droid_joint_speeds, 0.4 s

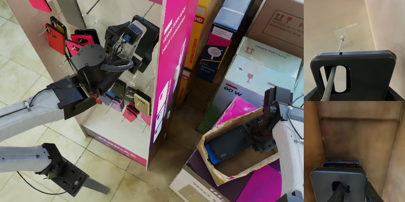R joints 16 124 106 -68 2 47, 419 -195 73, 7 -2 -100, -52 -86 -2, 32. L joints -21 69 51 16 -20 19, 402 220 340, 100 -1 -2, -2 -94 -33, 85. Camera 65 -33 809, 37 24 -90, 54 -84 0

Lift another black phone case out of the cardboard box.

[-0.09, -0.04, 0.42, -0.39, 0.12, -0.10, 0.70, -0.05, -0.12, -0.10, -0.03, -0.06, 0.00, 0.08]
